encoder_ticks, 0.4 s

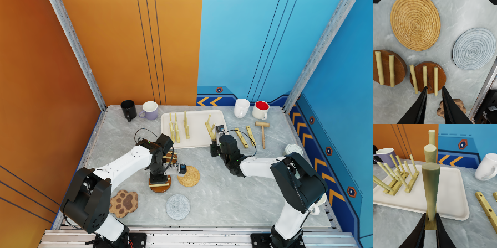R joints 31 103 47 27 14 9, 427 -91 92, 85 24 -47, 26 -97 -2, 18. L joints -29 89 61 -58 6 57, 232 153 76, 1 -12 -99, -100 -6 0, 28. Camera -129 51 874, 65 0 -76, 0 -100 0
2404,3222,2588,2351,2207,2150,18,1715,3062,2739,1392,2115,2693,28

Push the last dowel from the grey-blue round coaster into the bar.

2425,3345,2715,2300,2260,2176,0,1714,3081,2745,1358,2050,2686,28
